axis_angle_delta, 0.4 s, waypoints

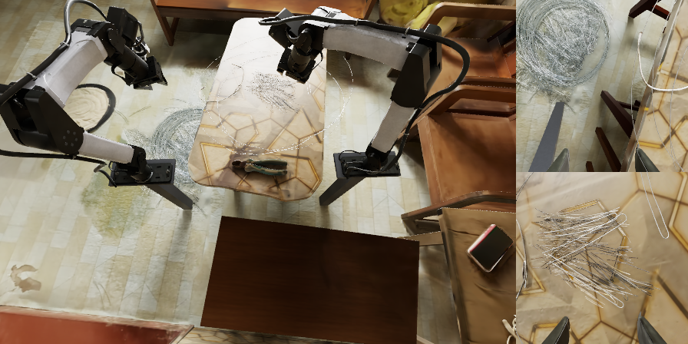R 275 -124 159, 35 5 -94, -38 -91 -19, 51. L 255 319 160, 24 -18 -95, 13 -97 21, 50. Camera -292 4 785, 34 -1 -94, -4 -100 0

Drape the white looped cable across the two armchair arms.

right position: 0.9 8.5 -2.5; rotation: 0.57 -0.05 -0.82 9.8; gripper: 4.5
left position: -0.6 -3.8 -3.9; rotation: -0.74 0.60 0.29 7.1; gripper: 4.2
